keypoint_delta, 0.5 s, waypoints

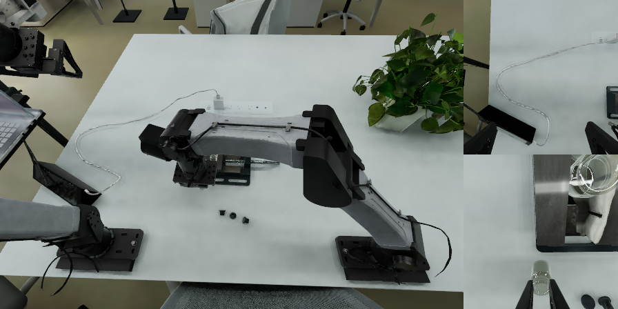R -98 518 248, -2 100 8, 100 2 -7, 18. L -378 244 377, 1 87 48, 100 1 -4, 95. Camera 563, -1 83 56, 100 1 0

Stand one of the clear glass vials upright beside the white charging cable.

R504512495520501495494499497
